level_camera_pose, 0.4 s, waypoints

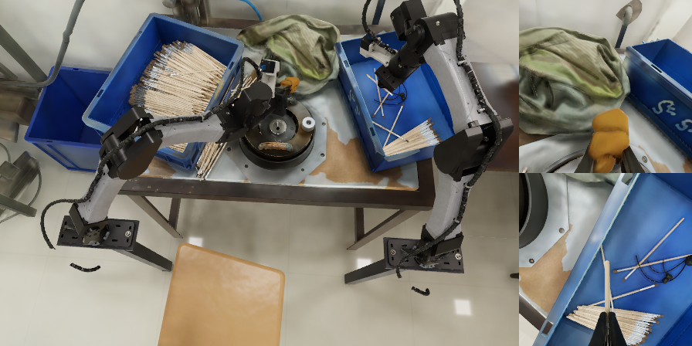R 335 806 561, -11 98 16, 73 -3 69, 3. L 83 868 589, 59 32 74, 80 -36 -48, 22. Camera 992, 1 93 36, 100 -1 0
R584701390489598516573497569003 L521717397559532574580464452022

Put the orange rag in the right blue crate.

R592723405496599510592500538000 L531703381570502572560443444017
